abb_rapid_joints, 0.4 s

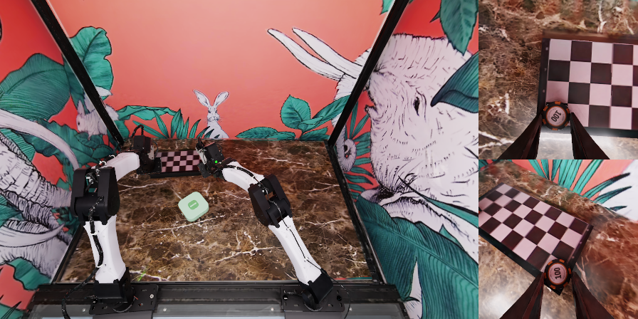R joints 38 146 120 -17 0 -1, 528 93 52, 57 43 -70, 60 -80 1, 38. L joints -2 123 89 -27 -3 -6, 513 327 43, 46 7 -89, 15 -99 0, 39. Camera -105 -49 869, 64 -2 -77, -1 -100 2
T_ROB_R: MoveAbsJ [37.8,146.1,119.6,-17.2,-0.2,-1.1], vmax, fine, tool0;
T_ROB_R: g_MoveTo 38.2;
T_ROB_L: MoveAbsJ [-2.3,123.2,88.9,-27.1,-3.4,-6.3], vmax, fine, tool0;
T_ROB_L: g_MoveTo 38.9;

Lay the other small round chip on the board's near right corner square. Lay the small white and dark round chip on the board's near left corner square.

T_ROB_R: MoveAbsJ [37.9,147.4,119.8,-18.2,-0.2,-1.0], vmax, fine, tool0;
T_ROB_R: g_MoveTo 34.4;
T_ROB_L: g_MoveTo 34.7;
